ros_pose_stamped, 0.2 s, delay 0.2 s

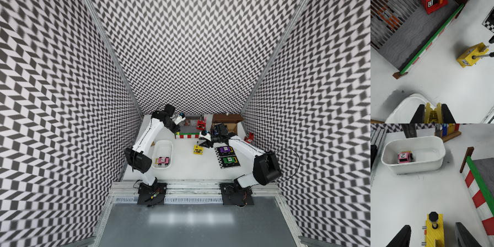R 289 -52 177, 8 84 -53, 99 -11 -2, 48. L 346 122 261, 25 -39 -88, -75 -66 8, 18. Camera -112 59 896, 63 1 -77, 0 -100 -1
right_pose: {position: {x: 0.2887, y: -0.0521, z: 0.1770}, orientation: {x: -0.654, y: -0.581, z: -0.355, w: 0.330}}
right_gripper: {position: 0.0482}
left_pose: {position: {x: 0.3465, y: 0.1217, z: 0.2612}, orientation: {x: 0.889, y: -0.389, z: 0.201, w: 0.133}}
left_gripper: {position: 0.0179}

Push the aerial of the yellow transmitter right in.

right_pose: {position: {x: 0.2905, y: -0.0489, z: 0.1790}, orientation: {x: -0.649, y: -0.583, z: -0.362, w: 0.328}}
right_gripper: {position: 0.0487}
left_pose: {position: {x: 0.3668, y: 0.1846, z: 0.2673}, orientation: {x: 0.933, y: -0.273, z: 0.216, w: 0.090}}
left_gripper: {position: 0.0125}
